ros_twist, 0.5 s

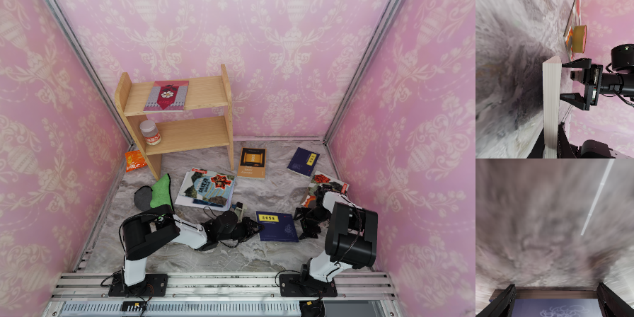R 210 -312 14, -4 36 -93, -100 -9 1, 77. L 192 -147 62, 24 -90 -38, 7 -37 93, 11. Camera -123 -57 885, 64 0 -77, 0 -100 0

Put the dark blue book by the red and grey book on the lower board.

right_twist: {linear: {x: 0.000, y: 0.000, z: 0.000}, angular: {x: 0.00, y: -0.01, z: 0.00}}
right_gripper: {position: 0.077}
left_twist: {linear: {x: 0.002, y: 0.001, z: 0.001}, angular: {x: -0.01, y: -0.01, z: 0.02}}
left_gripper: {position: 0.000}
